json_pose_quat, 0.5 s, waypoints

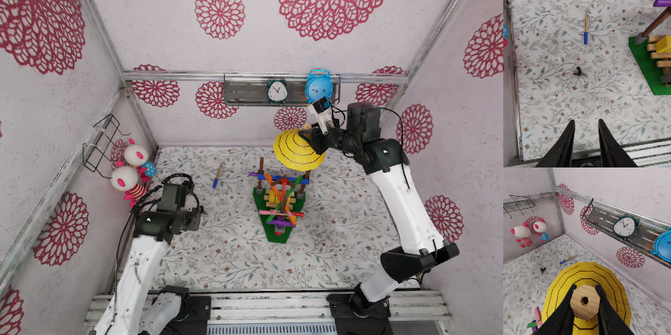R 418 -99 435, 69 59 -41, 67 -74 6, 26. L 246 271 207, 49 -7 -87, -16 -99 -1, 33. Camera -93 83 909, 62 -3 -79, -2 -100 2
{"right": {"position": [0.418, -0.099, 0.435], "rotation": [0.171, -0.776, -0.318, -0.517], "gripper": 0.026}, "left": {"position": [0.246, 0.271, 0.207], "rotation": [0.014, 0.964, -0.077, 0.255], "gripper": 0.033}}

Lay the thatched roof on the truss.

{"right": {"position": [0.406, -0.056, 0.397], "rotation": [0.213, -0.758, -0.379, -0.487], "gripper": 0.000}, "left": {"position": [0.247, 0.270, 0.207], "gripper": 0.034}}
